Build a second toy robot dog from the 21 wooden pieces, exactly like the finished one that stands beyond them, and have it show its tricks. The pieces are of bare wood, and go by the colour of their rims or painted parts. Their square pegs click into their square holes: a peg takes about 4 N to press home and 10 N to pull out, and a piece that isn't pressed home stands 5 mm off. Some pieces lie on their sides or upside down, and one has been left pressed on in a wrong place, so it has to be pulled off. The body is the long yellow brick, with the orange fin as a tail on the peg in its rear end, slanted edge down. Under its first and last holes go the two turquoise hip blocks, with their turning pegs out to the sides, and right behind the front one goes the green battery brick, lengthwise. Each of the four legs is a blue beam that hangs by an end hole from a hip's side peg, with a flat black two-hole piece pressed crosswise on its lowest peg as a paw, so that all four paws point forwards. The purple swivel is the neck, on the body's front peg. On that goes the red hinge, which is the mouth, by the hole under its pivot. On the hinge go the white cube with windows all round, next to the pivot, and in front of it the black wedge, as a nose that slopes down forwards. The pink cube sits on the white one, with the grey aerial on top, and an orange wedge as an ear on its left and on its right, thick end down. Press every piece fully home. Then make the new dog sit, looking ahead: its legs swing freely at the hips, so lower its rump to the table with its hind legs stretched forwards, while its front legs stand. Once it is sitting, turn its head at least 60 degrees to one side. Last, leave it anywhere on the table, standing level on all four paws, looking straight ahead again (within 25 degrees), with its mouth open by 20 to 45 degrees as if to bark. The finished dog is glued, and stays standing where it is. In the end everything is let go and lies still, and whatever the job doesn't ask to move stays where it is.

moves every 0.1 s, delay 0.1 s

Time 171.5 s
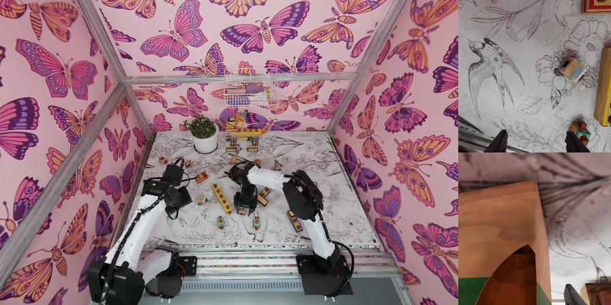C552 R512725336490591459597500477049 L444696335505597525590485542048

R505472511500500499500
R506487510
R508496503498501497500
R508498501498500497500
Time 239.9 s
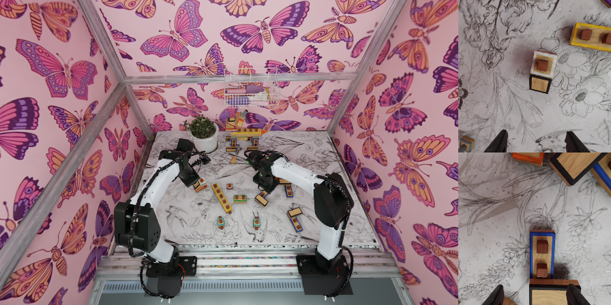C552 R540710362511599513570502428053 L453695364504597525558518420048

R504505497499500496500 L498501502
R503503496 L499501502
R503502497 L499501502
R503501497
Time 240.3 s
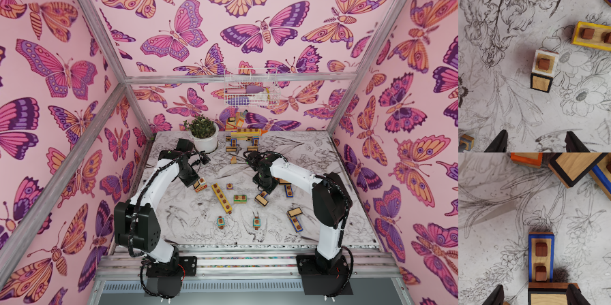C552 R540711362513598513570501428053 L452695364503597525559518421048

R503501497
R502502497
R501501498
hold
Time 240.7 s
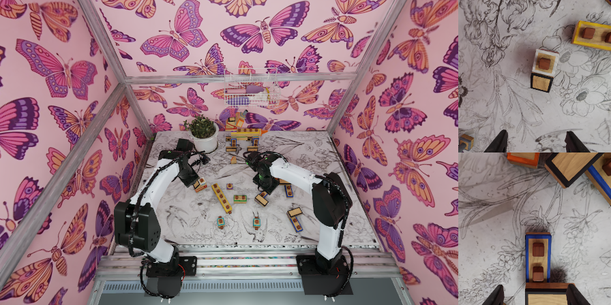C552 R541711361514598513569499428053 L452696364503597524559518421048

hold
hold
hold
hold
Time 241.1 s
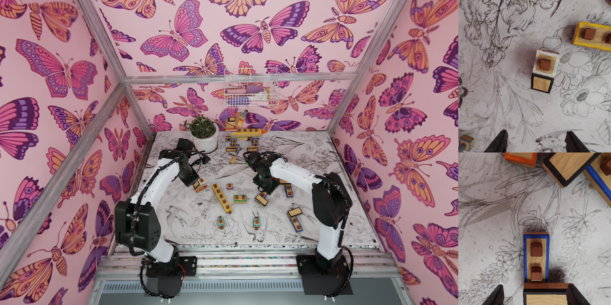C552 R541711361514598512569499428053 L452696364503597524559518421048

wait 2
R497508503502500502500
R494515505503501503500
R494525505503501503500
R494530506503500503500
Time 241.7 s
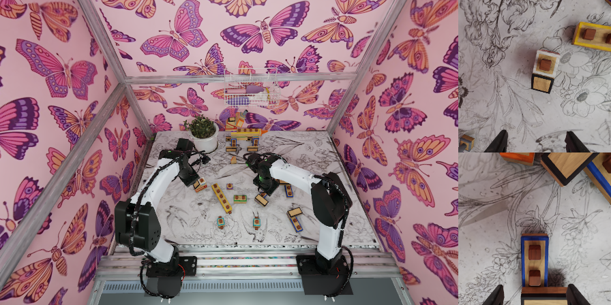C552 R541714361515598512569499428053 L452696364503597524559518421048

R496529506502500502500
R497524506
R497515506502500502500
R498510504
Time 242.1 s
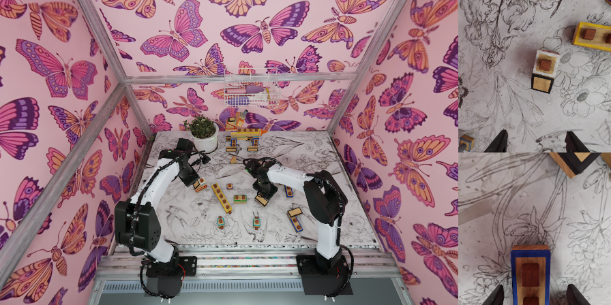C552 R542724360516598511569497428053 L452696364503597524559518421048

R498505505
R498502504
R498500505
R498500504
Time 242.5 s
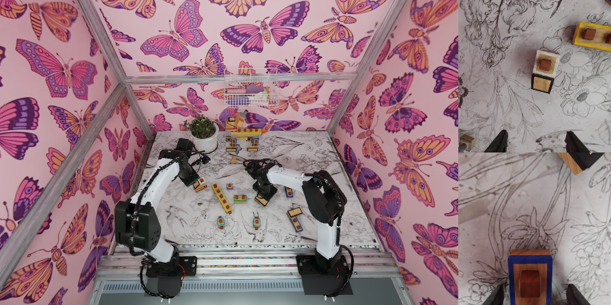C552 R542725360515598512569498428053 L452696364503597524559518421048

R498500504
R499500504
R499500503
R500500502
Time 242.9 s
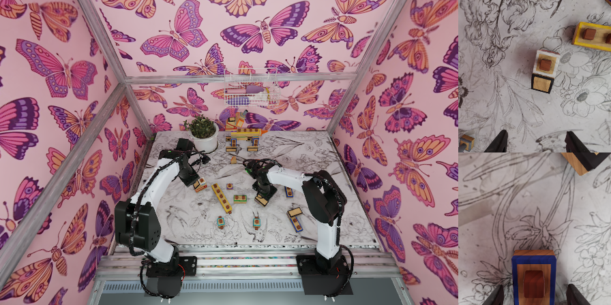C552 R541725360514598512569499428053 L452696364503597524559518421048

hold
hold
hold
R500500500499500500460
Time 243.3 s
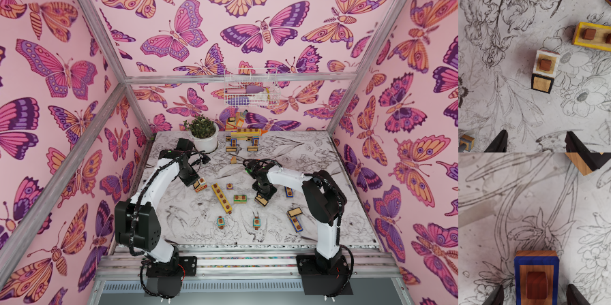C552 R541725361514598513569500428053 L452696364503597524559518421048

R500499500499500500460
R500499500499500500465
R499499500499500500470
R499499499499499500470
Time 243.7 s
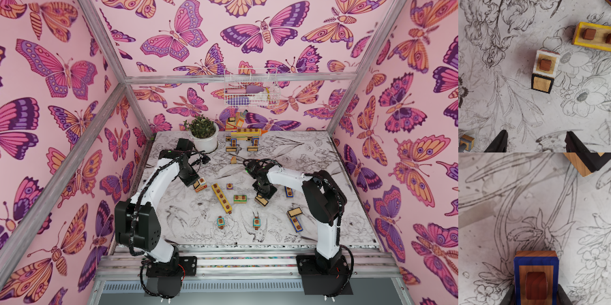C552 R541725361514598513569500427031 L452696364503597524559518421048

R499499499499499500470
R501491497498499499490
R503482495497498498490
R495469502500492500490
R487458510503487503490
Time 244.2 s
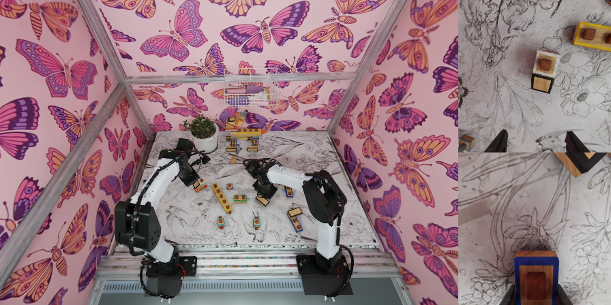C552 R542724360516598511570497428031 L452696364503597524559518421048

R472449523508476506490
R461442532511467509490
R454450534511459507490
R450462532509455503490
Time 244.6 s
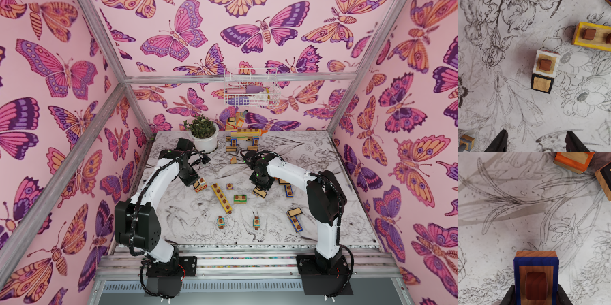C552 R534712369508598519583504445031 L452696364503597524559518421048

R452495525503456497490
R456525520498458493490
R467546511495467491490
R475548506495475493490
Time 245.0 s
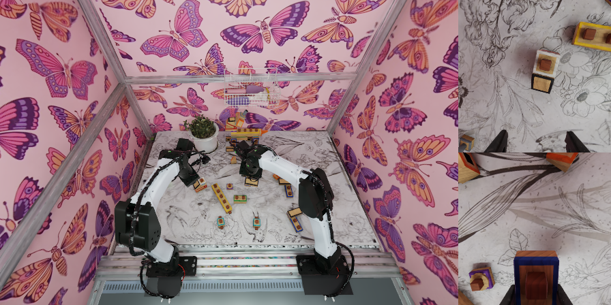C552 R519710379500597524598504482031 L452696364503597524559518421048

R482535504498486498490
R485522506502493502490
R488511505503497503490
R491509503503498503490
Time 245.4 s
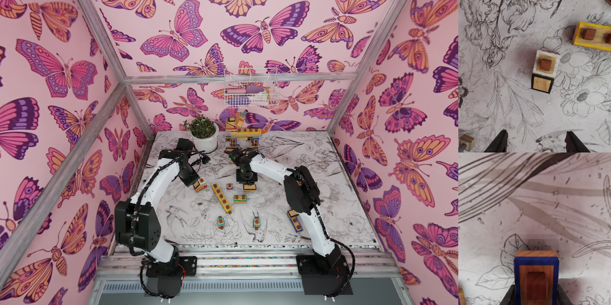C552 R516723379504598518600497496031 L452696364503597524559518421048

R493508500
R494508499
R494505499
R494504500
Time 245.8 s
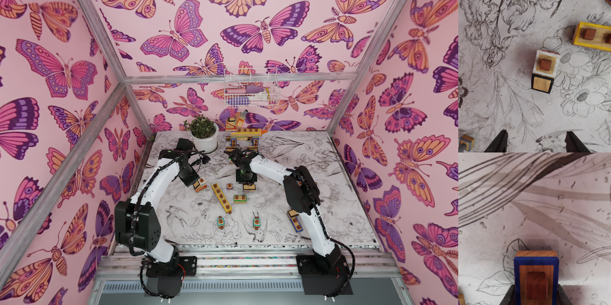C552 R516724379503598519600497496031 L452696364503597524559518421048

R494504499
R494503500
R494503499
R495502499
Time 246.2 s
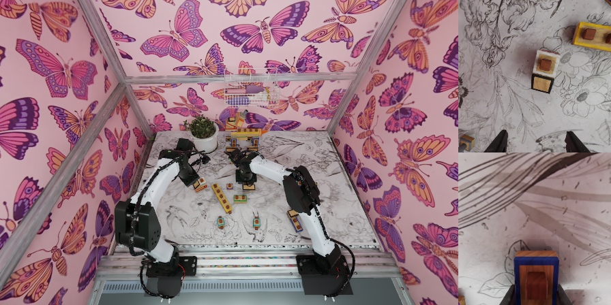C552 R515725379503598519600498497031 L452696364503597524559518421048

R497501500
hold
hold
hold
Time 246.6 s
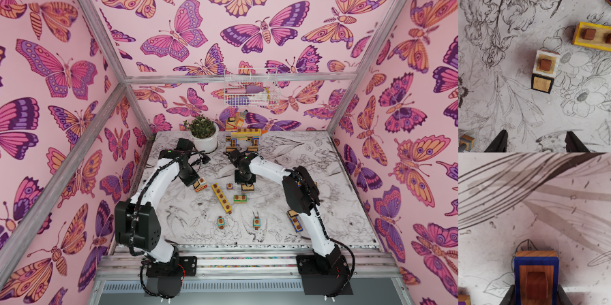C552 R514725379501598520600499498031 L452696364503597524559518421048

hold
R501501500499500500519
R501500500500500500519
R501500500500500500518
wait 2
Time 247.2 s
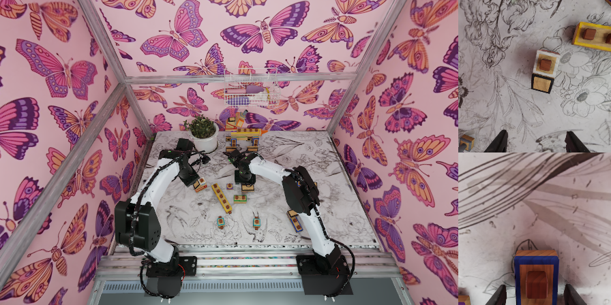C552 R514725379501598520600499498048 L452696364503597524559518421048

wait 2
R504491497499501499500 L504502498500508501505
R506483493498501498500 L508503497500515502505
R507467492499502499500 L515506495499526504500
R507451493501503501500 L520509493498533505500
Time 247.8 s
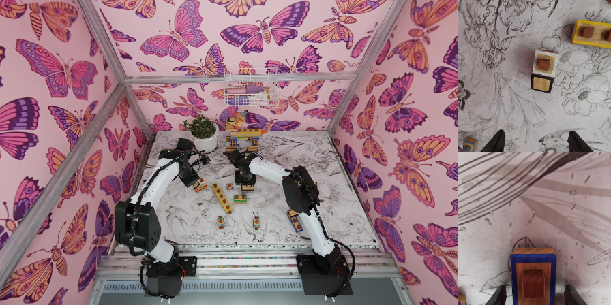C552 R515726378503598518600497498049 L452696364503597524553519418053

R517443493504507505500 L528513490496542506500
R527439492507510509500 L532517488495547507500
R541447486506513509500 L533518486494550507500
R550460484504515508500 L533516485494551507500
